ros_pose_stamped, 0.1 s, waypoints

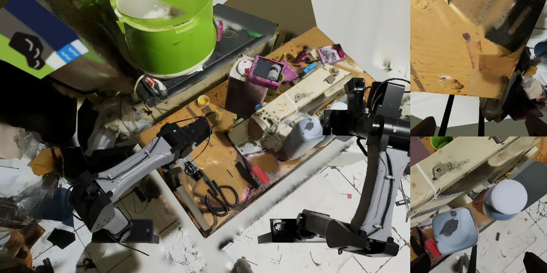R 277 -355 313, 51 0 -86, -1 -100 0, 92. L 242 128 141, 27 17 -95, -65 75 -5, 91. Camera -74 31 1054, 38 -1 -93, 0 -100 1
right_pose: {position: {x: 0.2772, y: -0.3546, z: 0.3133}, orientation: {x: 0.964, y: -0.006, z: 0.265, w: 0.001}}
right_gripper: {position: 0.0920}
left_pose: {position: {x: 0.2424, y: 0.1276, z: 0.1406}, orientation: {x: -0.349, y: 0.923, z: 0.033, w: 0.160}}
left_gripper: {position: 0.0915}

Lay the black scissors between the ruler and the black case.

right_pose: {position: {x: 0.2771, y: -0.3544, z: 0.3136}, orientation: {x: 0.964, y: -0.006, z: 0.265, w: 0.000}}
left_pose: {position: {x: 0.2405, y: 0.1369, z: 0.1376}, orientation: {x: -0.341, y: 0.926, z: 0.056, w: 0.155}}
left_gripper: {position: 0.0918}
